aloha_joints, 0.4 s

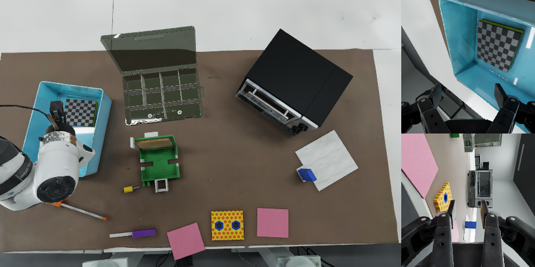R joints 86 21 26 -128 -64 73 70, 85 14 98, 98 -15 -14, 12 -8 99, 38. L joints -9 -3 7 -132 79 158 20, 627 463 168, 64 41 -65, -75 11 -66, 80. Camera 458 19 877, 14 -1 -99, -1 -100 1
[-0.150, -0.057, 0.130, -2.312, 1.375, 2.755, 0.356, 0.92, 1.509, 0.365, 0.448, -2.237, -1.121, 1.280, 1.218, 0.43]

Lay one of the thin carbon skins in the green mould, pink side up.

[-0.150, -0.057, 0.130, -2.312, 1.375, 2.755, 0.356, 0.91, 1.567, 0.540, 0.434, -2.217, -1.311, 1.252, 1.264, 0.43]
